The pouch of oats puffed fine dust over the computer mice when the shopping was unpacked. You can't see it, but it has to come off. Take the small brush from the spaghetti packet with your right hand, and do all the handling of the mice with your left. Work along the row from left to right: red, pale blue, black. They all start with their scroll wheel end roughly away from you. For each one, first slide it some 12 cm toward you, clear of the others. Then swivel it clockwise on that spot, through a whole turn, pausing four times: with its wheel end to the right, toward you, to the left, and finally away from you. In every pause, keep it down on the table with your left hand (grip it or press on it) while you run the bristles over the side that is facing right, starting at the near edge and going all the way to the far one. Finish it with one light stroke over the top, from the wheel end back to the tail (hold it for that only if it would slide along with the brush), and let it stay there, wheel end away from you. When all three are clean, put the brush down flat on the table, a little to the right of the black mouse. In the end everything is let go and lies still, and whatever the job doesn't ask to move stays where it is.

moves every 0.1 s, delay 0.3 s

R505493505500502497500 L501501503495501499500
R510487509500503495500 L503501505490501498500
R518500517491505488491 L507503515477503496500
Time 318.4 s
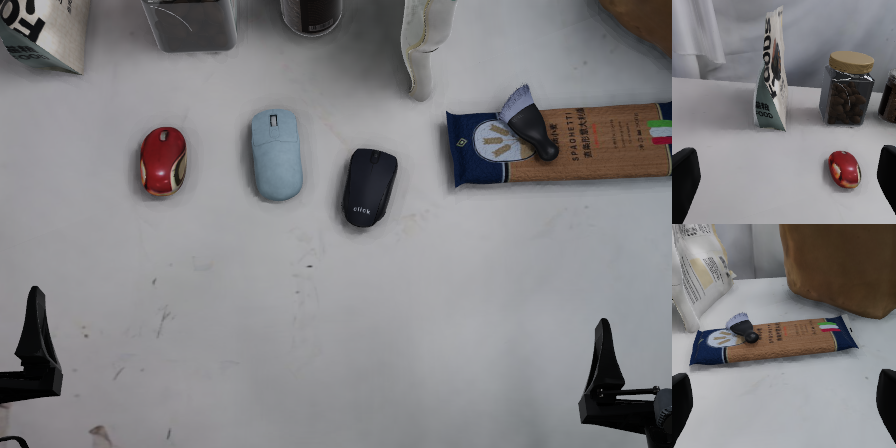C572 R576707288504525597600501495100 L422697295503519598600494498100

R526513523484506483491 L511504524468504495500
R519509539487499481488 L515510534462504495500
R508497552495492481492 L518516541460503495500
R494493561500485486489 L522524548460501496500
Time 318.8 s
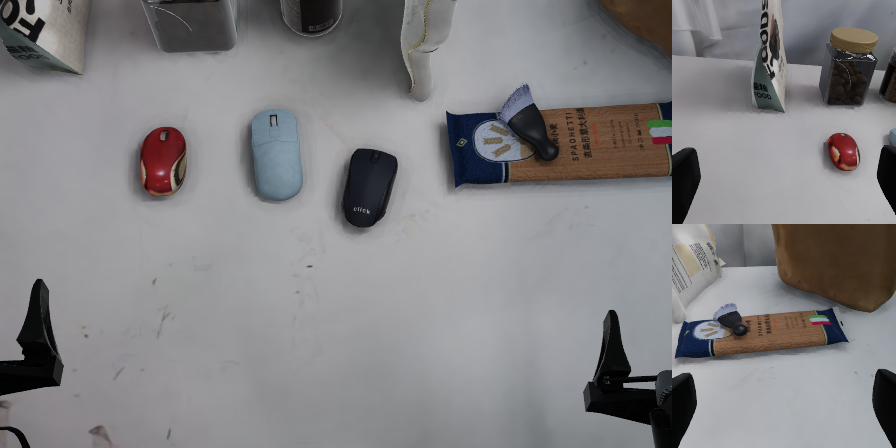C572 R579709290509533594600495492094 L423698298505535594600494497100

R489493547502485493492 L515519533474500498500
R480502550499481498500 L516522536475500500500
R471514558497476504492 L522533546472500501500
R465522570497471507492 L530543560468500502500
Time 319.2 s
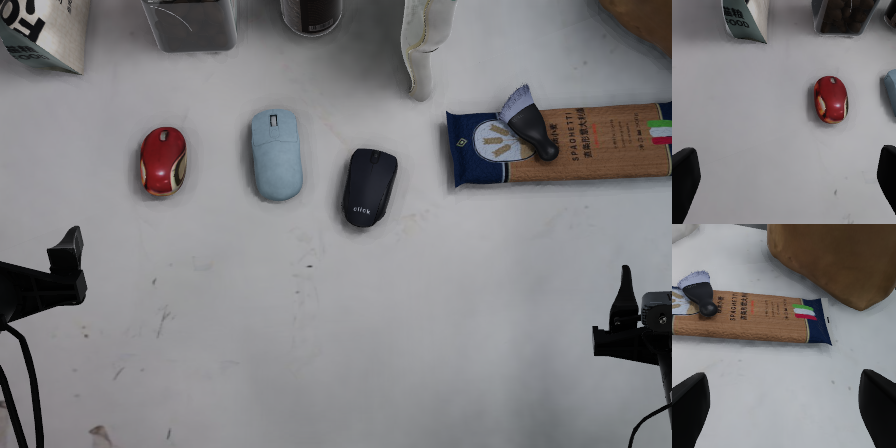C572 R582712305509543590597477502079 L429703312510571569599488498100

R461527571500470514489 L535555564470499503500
R460533567500469518492 L537562563473499504500
R468526550502475517494 L531554549480499503500
R477520534502481514500 L524542535486499503500
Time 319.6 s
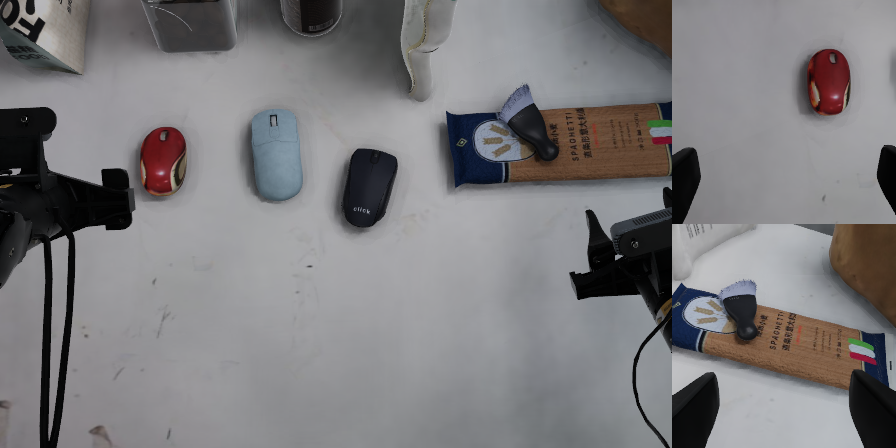C572 R574719324484549585594481529068 L437715329508590543600491501100

R488509517502489509500 L514522518493499502500
R495502508501495505500 L508510507497499501500
R499498504501498503500 L503503501
R501498503
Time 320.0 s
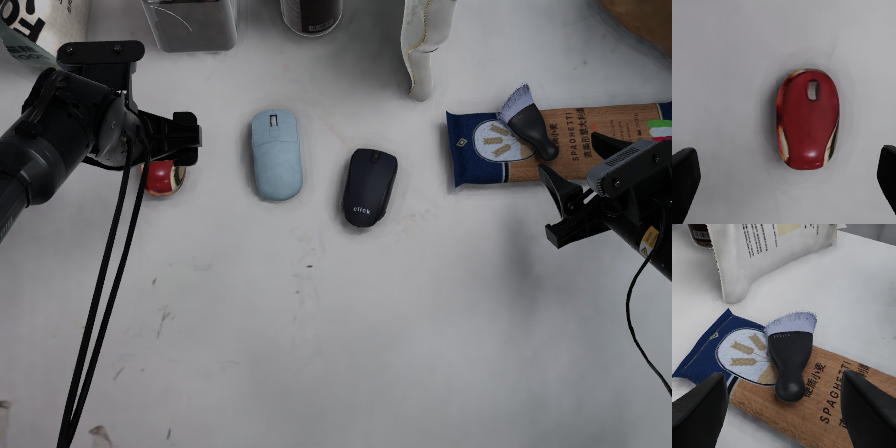C572 R565730341454544577585497553061 L447732345504597522600495503100

R501498503
R501498503
R501498502
hold
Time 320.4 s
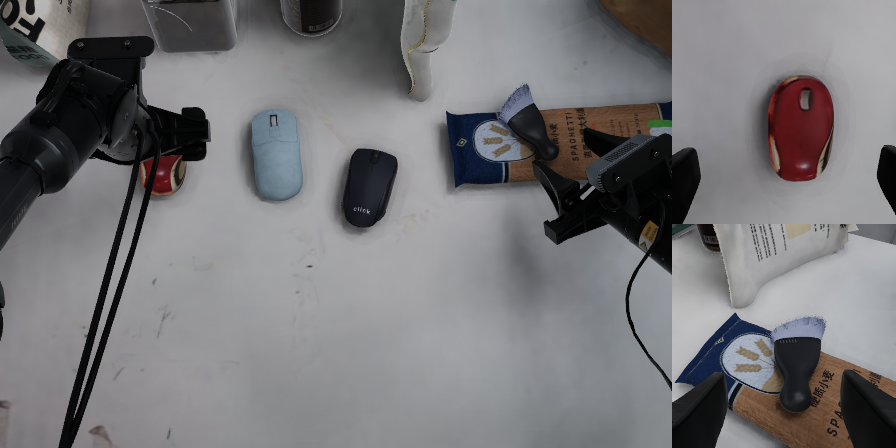C572 R564730342451543576584499555061 L448734346504598521600496503100

hold
hold
hold
R498506504501502500493 L503504501500501500478
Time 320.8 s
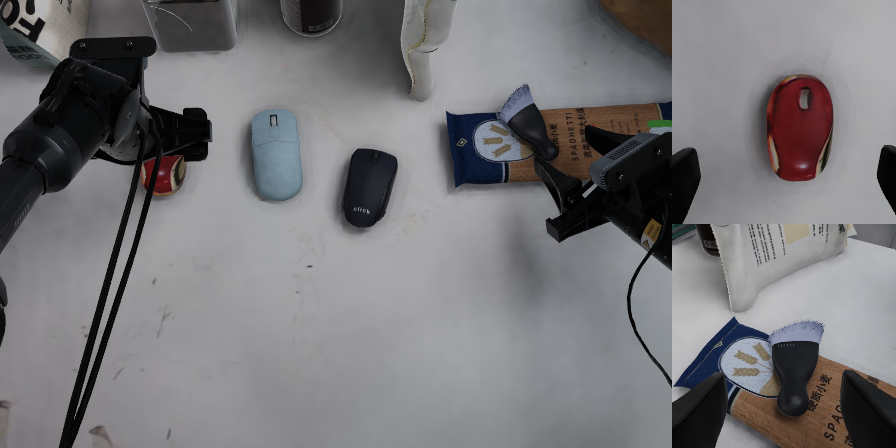C572 R564730343450542576583499555061 L448734346503598521600496504100

R496513508503503501493 L507508502500502500478
R493521515505506502500 L507520503500502500489
R489526520507507503500 L506529504
R490523520508507502500 L504533504
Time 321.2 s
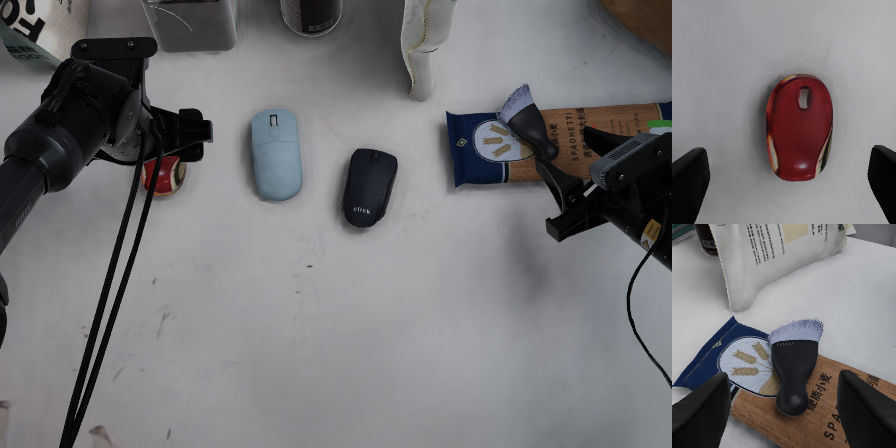C572 R564731343451541577584500554056 L448735346503598520600496503084

R492518518507506501500 L502534501
R496510511505503500500 L501523500500501499500
R497505506503502499500 L501513501
R498502502502500499481 L501505501501501499479
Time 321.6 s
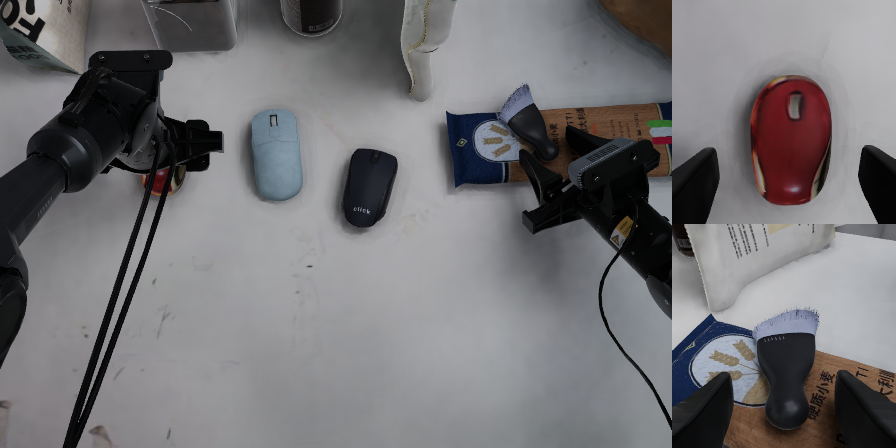C572 R562740348455535582588501548054 L450743347503598519600497502078

R498500501502500499481 L500502501501500499479
R498499501501500499492 L500501501501500499490
R498499500
R498500500
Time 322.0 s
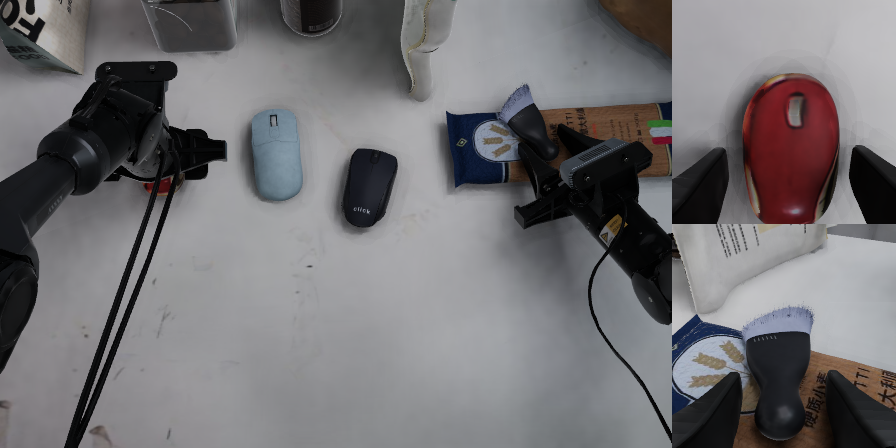C572 R561743350457533584589500546040 L450748347503598519600497502063

R498500500
R498499500501499499463 L499501499500500499484
R499500500500499500463 L500501499500500499484
R500500500500500500471 L500500500500500500492
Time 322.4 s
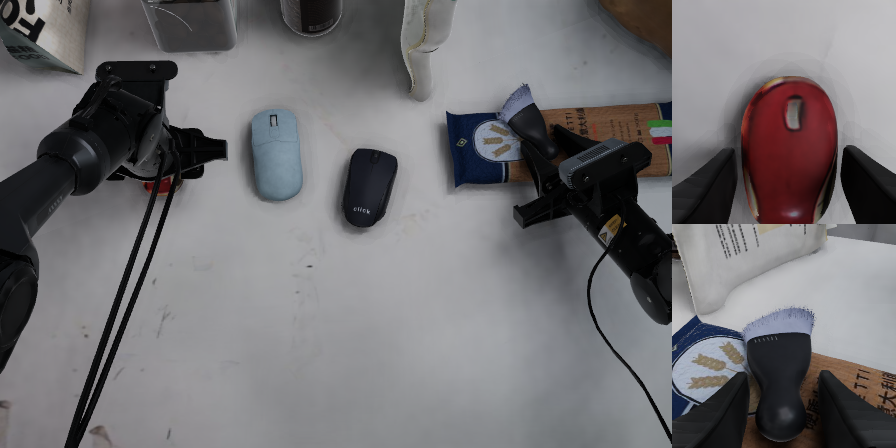C572 R561743350457533584589499545036 L450748347503598520600496501058

R500500500500500500472 L500500500500500500493
R500500500500500500472 L500500500500500500493
R499493499499499500490 L500499500
R498487497497498500490 L500498500
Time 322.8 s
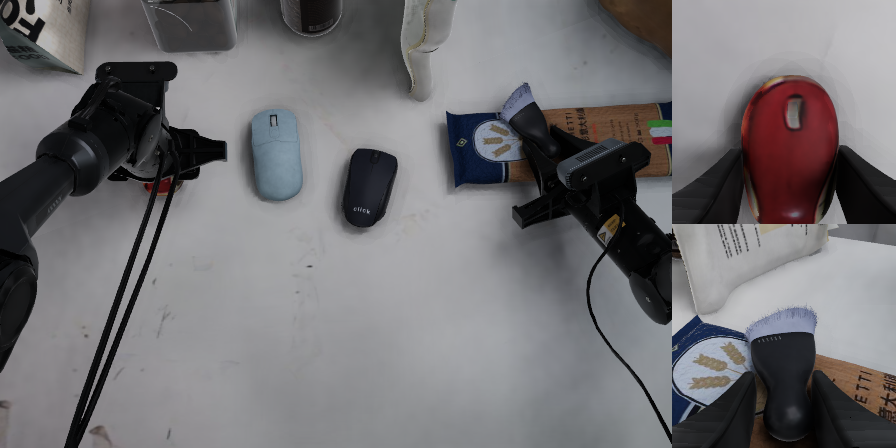C572 R561742350457533584589499546029 L450748347504598519600496501050

R496474494494497499490 L500498494
R495465490491497497490 L501499489
R482467484489494494490 L500499476
R468473480489492491490 L501500465
R447489477491487490490 L502501457
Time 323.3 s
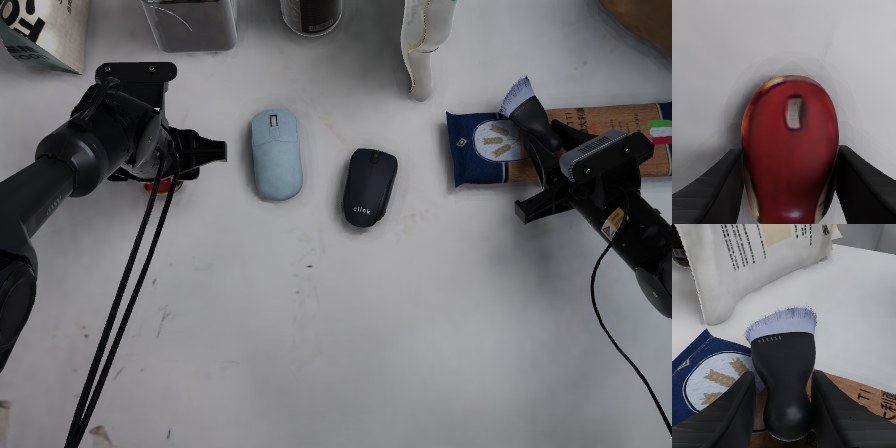C572 R560736350456535583588499548028 L450748347504598520600496501050

R434501477493484491490 L503501455
R428509474495482492490 L502500454
R426510472497482493490 L502501453
R428511467498482493490 L501501457
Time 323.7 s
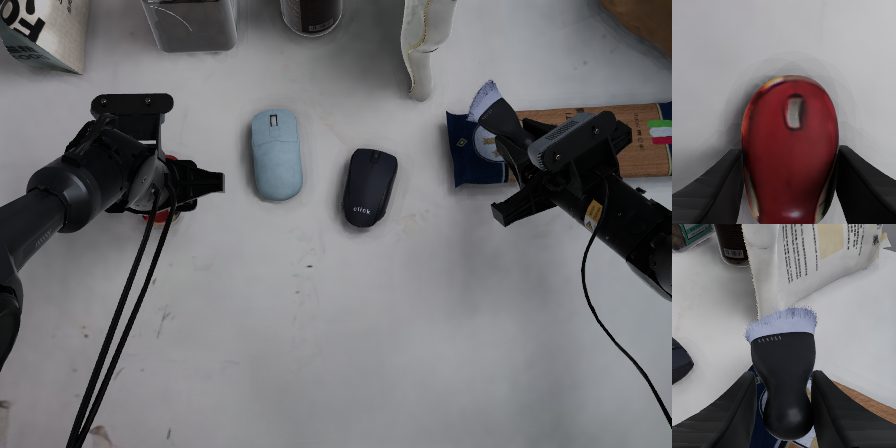C572 R547728345450546573581497558028 L450748336505598520600495501050

R430512464498482493490 L501501461
R433515458498481493490 L500501472499503501490
R435515453498481492490 L499500482500508501490
R439515447498481492490 L498500491500526501490
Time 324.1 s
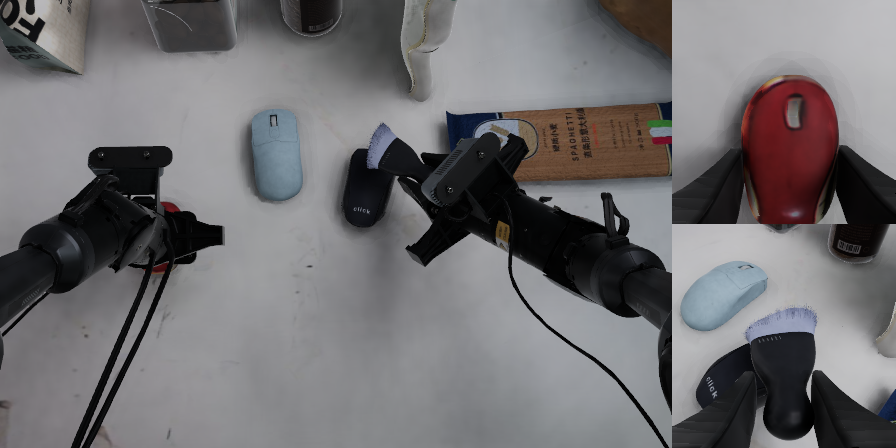C572 R521730335438553558565493576028 L451748322505598521600495501050

R442515442499481492490 L497500494499540501490
R464512462499488494490 L498500497499536501490
R469511460500488494490 L497500498499539501490
R483508476500494496490 L499500499500532500490
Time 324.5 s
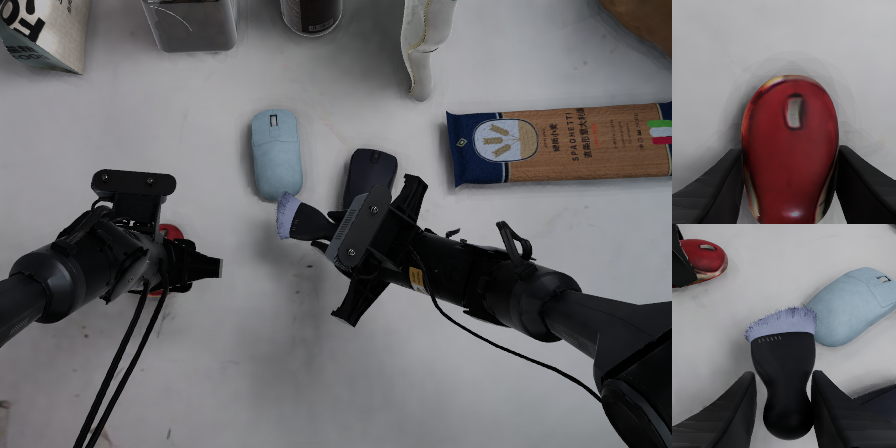C572 R498734319430559540543491590028 L451748317508598520599495485050

R475510463500490495490 L499500499500542500490
R482508474500493496490 L499500499500533500490
R485508475500494496490 L500499500499546500490
R487507477500494496490 L500499502499557500490
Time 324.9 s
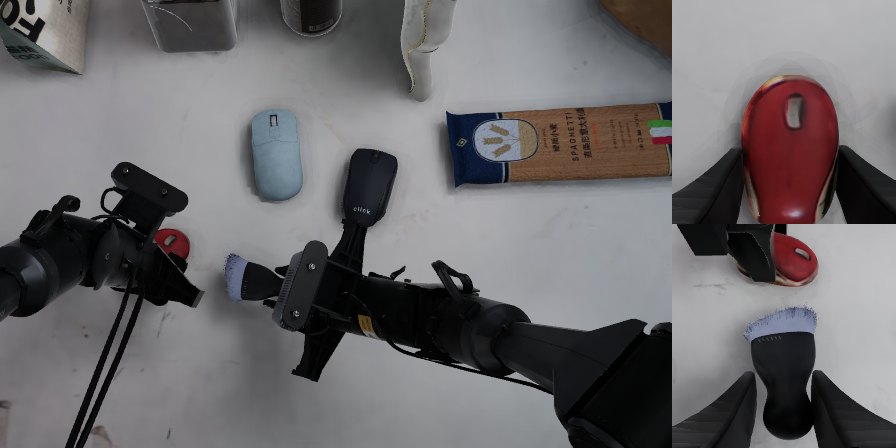C572 R486737307427562530529489595028 L451748316515598515584495446049

R492505486500496497490 L501499503499563500490
R496504493 L502499502499561499490
R500503499 L503501499498542499490
R502503501 L503502497498525499490
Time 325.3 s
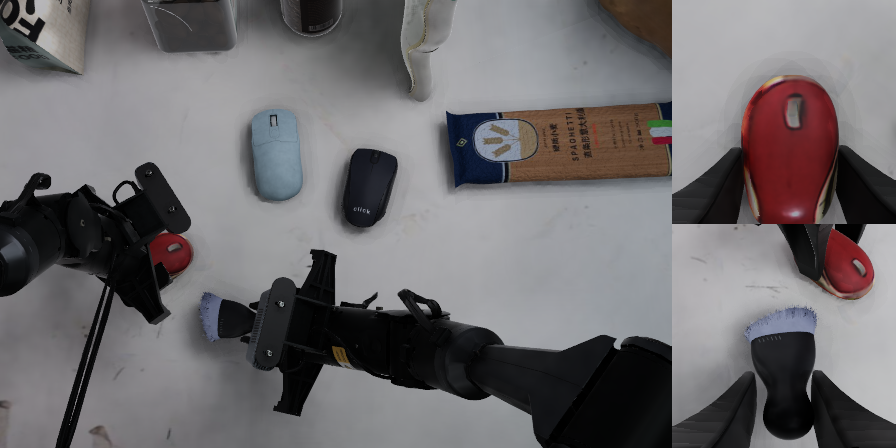C572 R480738298427564523520488597028 L450748317520598506546496411049

R502503502 L502503497498511499490
R502503502 L502503497498505499490
R501502501 L503503497497503499490
R501501501 L503503497497502499490
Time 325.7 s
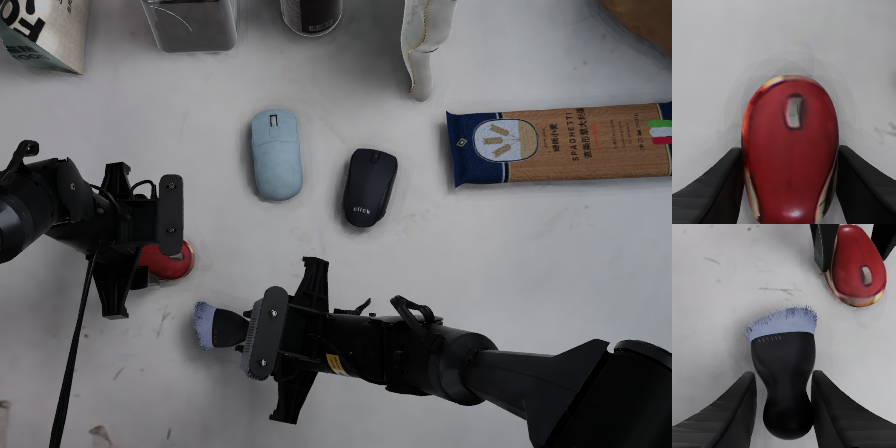C572 R479739297427564522519488597028 L450748317521598497503496400049

L503503497497501499490
L503503497
L503503498
L502502498
